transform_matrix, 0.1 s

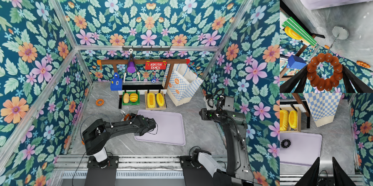R 232 -334 256, 56 1 -83, 0 -100 -1, 33. L 241 146 146, 67 47 -57, -74 39 -55, 75. Camera -127 72 901, 63 -1 -78, 0 -100 1
right matrix: 0.826 0.004 0.563 0.232 0.000 -1.000 0.006 -0.334 0.563 -0.005 -0.826 0.256; gripper: 0.033
left matrix: 0.032 -0.738 0.674 0.241 -0.791 0.393 0.469 0.146 -0.611 -0.548 -0.572 0.146; gripper: 0.075

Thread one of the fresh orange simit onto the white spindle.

right gripper: 0.032
left matrix: 0.104 -0.666 0.739 0.252 -0.791 0.395 0.467 0.144 -0.603 -0.633 -0.486 0.168; gripper: 0.071
